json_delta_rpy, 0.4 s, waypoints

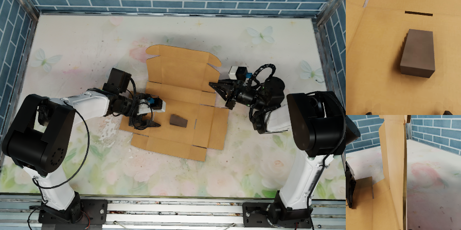R 400 -119 90, 41 91 -7, 91 -41 -10, 4. L 308 64 16, -2 -77 -63, -100 2 0, 59. Camera 0 9 839, 36 0 -93, 2 -100 0

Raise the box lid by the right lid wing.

{"right": {"position": {"x": -25.0, "y": 16.1, "z": 22.9}, "rotation": {"roll": 0.9, "pitch": -4.5, "yaw": 11.6}, "grip": 0.22}, "left": {"position": {"x": 1.9, "y": 4.2, "z": -4.0}, "rotation": {"roll": 1.6, "pitch": 0.0, "yaw": 1.0}, "grip": 0.65}}
